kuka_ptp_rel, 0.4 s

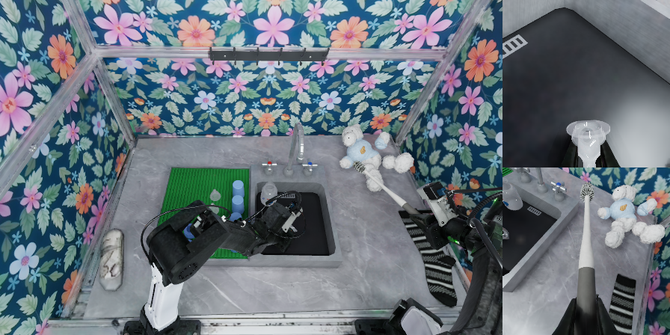R joints -42 50 53 -58 -42 -59, 231 -354 239, 74 23 -64, 44 -88 20, 19. L joints -50 111 51 17 2 -6, 294 -53 23, 42 -57 -70, -74 -67 10, 19. Camera -116 86 856, 63 -2 -77, -1 -100 1

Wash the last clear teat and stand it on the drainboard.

R: PTP_REL {A1 3.53, A2 -1.32, A3 0.11, A4 0.17, A5 2.29, A6 2.74}
R: GRIP(0.0)
L: PTP_REL {A1 4.38, A2 2.95, A3 11.61, A4 -7.85, A5 13.42, A6 0.03}
L: GRIP(6.6)
